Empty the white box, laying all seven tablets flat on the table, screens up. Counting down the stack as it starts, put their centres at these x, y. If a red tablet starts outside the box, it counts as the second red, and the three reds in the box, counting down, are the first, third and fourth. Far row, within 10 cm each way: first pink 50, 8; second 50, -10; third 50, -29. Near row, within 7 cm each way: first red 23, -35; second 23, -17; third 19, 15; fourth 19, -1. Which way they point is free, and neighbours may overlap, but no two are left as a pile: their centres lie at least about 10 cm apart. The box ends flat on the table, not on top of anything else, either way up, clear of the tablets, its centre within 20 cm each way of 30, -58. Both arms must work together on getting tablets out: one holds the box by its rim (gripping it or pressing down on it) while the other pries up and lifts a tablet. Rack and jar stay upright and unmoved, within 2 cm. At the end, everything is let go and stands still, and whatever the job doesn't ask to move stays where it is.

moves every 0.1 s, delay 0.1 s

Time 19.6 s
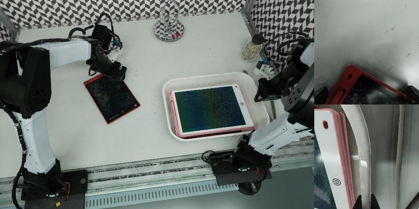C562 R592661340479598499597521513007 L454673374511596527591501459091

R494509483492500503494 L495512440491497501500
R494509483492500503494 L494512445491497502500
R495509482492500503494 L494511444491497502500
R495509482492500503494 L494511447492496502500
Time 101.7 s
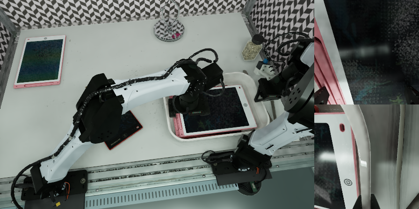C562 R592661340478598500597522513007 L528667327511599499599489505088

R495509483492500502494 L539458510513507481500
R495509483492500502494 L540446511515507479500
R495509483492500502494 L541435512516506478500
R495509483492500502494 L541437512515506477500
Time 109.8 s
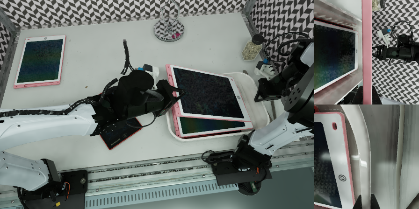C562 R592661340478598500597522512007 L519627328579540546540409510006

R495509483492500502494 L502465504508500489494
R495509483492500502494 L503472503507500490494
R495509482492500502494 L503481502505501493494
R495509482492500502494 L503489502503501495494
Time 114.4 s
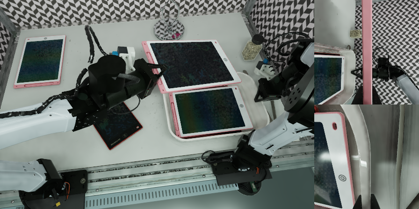C562 R592661340478598500597522512007 L504613341572526565528404507006

R495509483492500502494 L455508527496480501494
R495509482492500502494 L455508528496480501494
R495509482492500502494 L458508525496481501494
R495509483492500502494 L457509525496481501494
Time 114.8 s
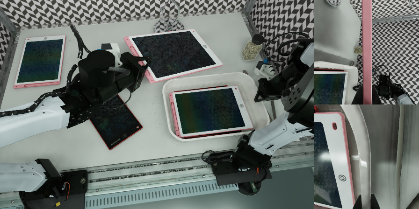C562 R592661340478598500597522512007 L492614351558527577526404513006

R495509483492500502494 L456510524497480500494
R495509483492500502494 L458510522497481500494
R495509482492500502494 L457510523497481500494
R495509482492500502494 L457507523498480499494
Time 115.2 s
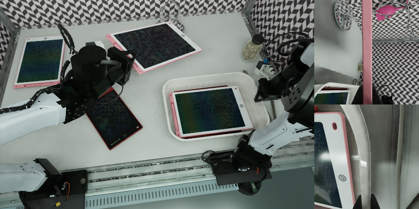C562 R592661340478598500597522512007 L480616358544528585525405519006

R495509483492500502494 L458508523498481499494
R495509483492500502494 L458511523498480499494
R495509483492500502494 L457514523497480499494
R495509483492500502494 L459515522497481499494
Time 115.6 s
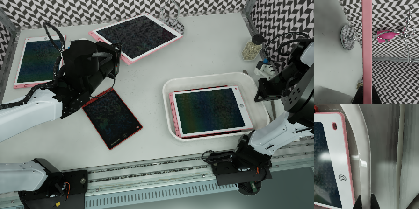C562 R592661340478598500597522512007 L469617365530528591521405522006

R495509483492500502494 L457516521497481499494
R495509483492500502494 L457515521498480499494
R495509483492500502494 L457514519498480499494
R495509483492500502494 L456515518499480499494
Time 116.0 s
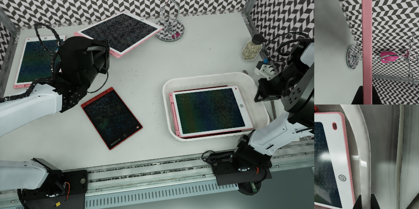C562 R592661340478598500597522512007 L455621373511530595516405528006

R495509482492500502494 L455515518499480498494
R495509483492500502494 L455514517499480498494
R495509482492500502494 L455517516499480498494
R495509482492500502494 L455518514499480498494
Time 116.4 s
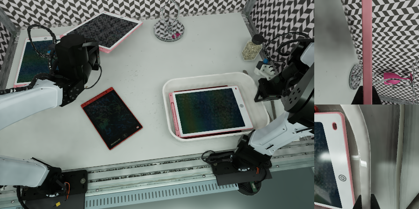C562 R592661340478598500597522512007 L442626378495532595511406532006

R495509483492500502494 L455518514500480498494
R495509483492500502494 L467512509500485499494
R495509482492500502494 L468514507501486499494
R495509482492500502494 L467517507501485499494
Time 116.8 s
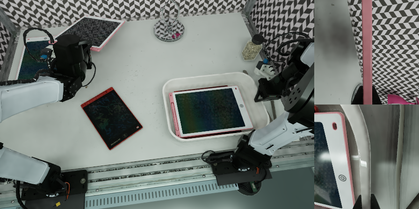C562 R592661340478598500597522512007 L432631382482532593506406534006

R495509483492500502494 L471517506501487498494
R495509483492500502494 L472524503499487499494
R495509483492500502494 L477525500499489499494
R495509482492500502494 L483529496499492499494
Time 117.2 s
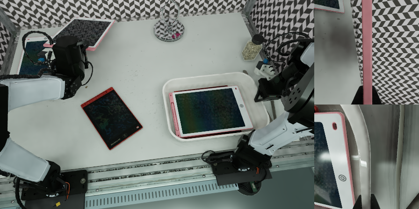C562 R592661340478598500597522512007 L425636385473532591503406533006

R495509483492500502494 L487534492498494499494
R495509483492500502494 L490535490498495499494
R495509483492500502494 L492533491498496500494
R495509483492500502494 L493527492495496500514
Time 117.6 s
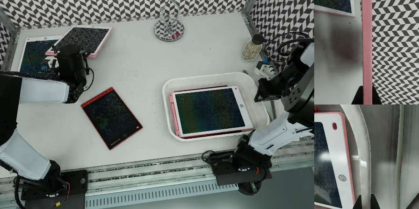C562 R592661340478598500597522512007 L423646383471533590502406535006

R495509482492500502494 L493523492491496501509
R495509483492500502494 L493521491487496501522
R495509483492500502494 L493527489482497502513
R495509483492500502494 L493533488477497502514
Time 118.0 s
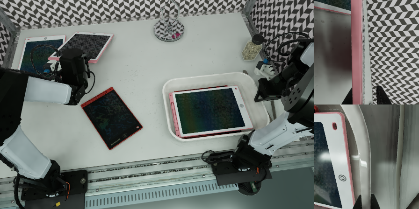C562 R592661340478598500597522512007 L423650383471536589502408538025

R495509483492500502494 L493538487473497503507
R495509482492500502494 L493542485470497503511
R495509483492500502494 L494548483468498503507
R495509483492500502494 L493555479466498504510
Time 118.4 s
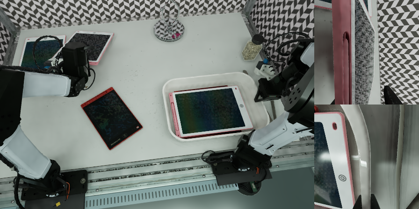C562 R592661340478598500597522512007 L423652385470547583501413550041

R495509483492500502494 L492560476464498504507
R495509483492500502494 L491552465469498504500
R495509483492500502494 L491540455475498503500
R495509483492500502494 L490530447480498503500
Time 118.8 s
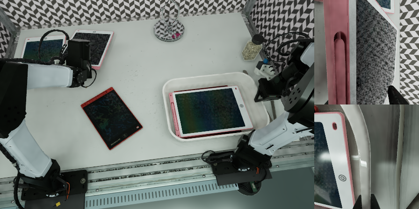C562 R592661340478598500597522512007 L423661384470563572502425566049

R495509483492500502494 L491523443482498503500
R495509483492500502494 L491508449485498502500
R495509483492500502494 L492498456487498502500
R495509483492500502494 L494483464487498503500
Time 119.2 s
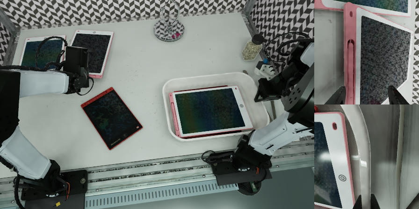C562 R592661340478598500597522512007 L421660374470567568501429571049

R495509483492500502494 L494478465484498504500
R495509483492500502494 L494491469483498504500
R495509482492500502494 L493503472484498504500
R495509482492500502494 L493520470483498505500
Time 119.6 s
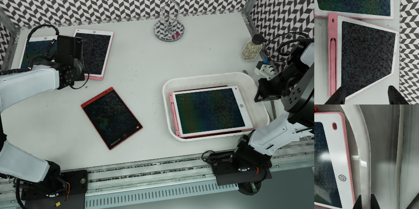C562 R592661340478598500597522512007 L422649373470567568500428570049

R495509483492500502494 L493525470483498505500
R495509483492500502494 L493522473485498504500
R495509482492500502494 L493520475486498504500
R495509483492500502494 L494519476487499504500
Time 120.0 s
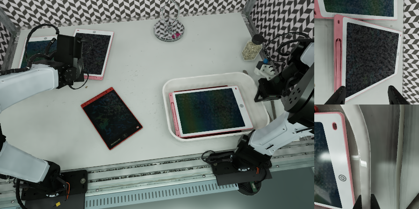C562 R592661340478598500597522512007 L421650371470569566501431573049

R495509483492500502494 L494519477487499504500
R495509482492500502494 L494518477487499504500
R495509482492500502494 L494518477487499504500
R495509483492500502494 L494518477487499504500
R495509483492500502494 L494518477487498504500
R495509483492500502494 L494518477488499504500
R495509483492500502494 L494516479489499503500
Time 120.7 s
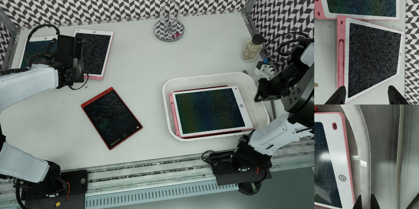C562 R592661340478598500597522512007 L421651370470570564501433574049

R495509483492500502494 L495515480489499503500
R495509483492500502494 L495515480489499503500
R495509482492500502494 L494515480489499503500
R495509483492500502494 L495515481490499503500
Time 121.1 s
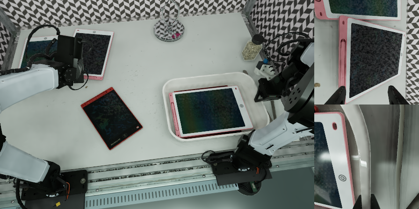C562 R592661340478598500597522512007 L421651370469571564501433574049

R495509483492500502494 L495515481490499503500
R495509483492500502494 L495515481490499503500
R495509483492500502494 L495514481490499503500
R495509483492500502494 L495515481490499503500
R495509483492500502494 L495515481490499503500
R495509482492500502494 L495515481490499503500
R495509483492500502494 L495514481490499503500
R495509483492500502494 L503511479489504503500
R495509483492500502494 L511507478489509503500
R495509483492500502494 L524501477488516503500
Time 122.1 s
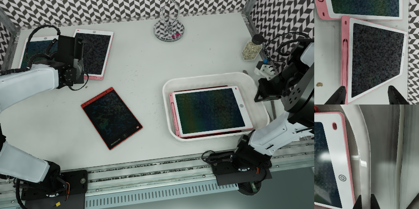C562 R592661340478598500597522512007 L423652369471572563502435576049

R495509483492500502494 L532497476488522502500
R495509483492500502494 L537496476487525503500
R495509483492500502494 L539495477486527503500
R495509482492500502494 L541496477486527504506
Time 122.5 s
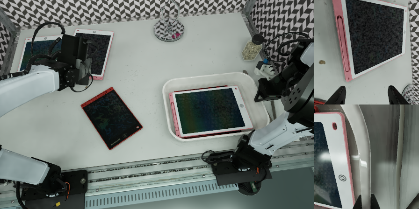C562 R592661340478598500597522512007 L435647367486574565519437576049

R495509483492500502494 L541498475486527504506
R495509483492500502494 L527503476487520504500
R495509482492500502494 L526504475487519505500
R495509483492500502494 L528502475487520505500
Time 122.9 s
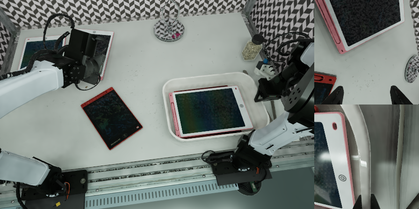C562 R592661340478598500597522512007 L447644365500578563535441573054

R495509483492500502494 L525502477488517505500
R495509483492500502494 L527504476487518505500
R495509483492500502494 L528509474485519507500
R495509483492500502494 L524512475486517507500
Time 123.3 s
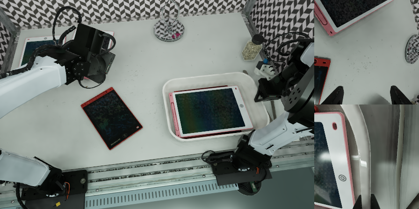C562 R592661340478598500597522512007 L457640363510579561546443568054

R495509483492500502494 L528513474485518508507
R495509483492500502494 L528514472485519508507
R495509483492500502494 L525513475486517508500
R495509483492500502494 L526513473486518509500
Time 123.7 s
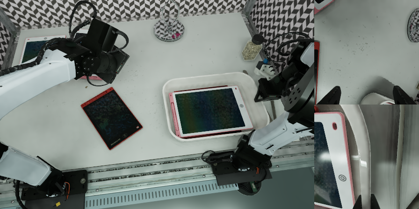C562 R592661340478598500597522512007 L469638360519582554559447561061

R495509483492500502494 L527513471485518510500
R495509483492500502494 L526513472485517510500
R495509483492500502494 L527515469485517510505
R495509483492500502494 L526516468485517511505
